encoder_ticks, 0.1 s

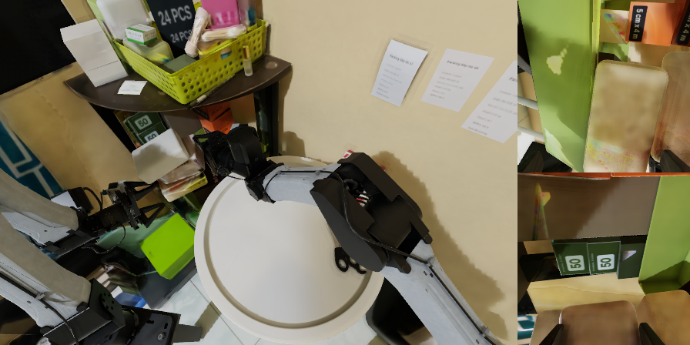R joints 49 149 104 36 -14 88, 429 242 102, 46 88 -14, -8 -12 -99, 54. L joints 40 114 25 34 70 -41, 308 360 21, 75 -60 -28, 26 -12 96, 86. Camera 30 -5 567, 57 13 -81, 13 -99 -7
2605,3745,3235,2462,1894,3051,54,2504,3346,2338,2431,2848,1583,86

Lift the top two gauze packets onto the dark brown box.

2598,3728,3243,2453,1871,3052,42,2491,3416,2277,2766,2890,1416,86
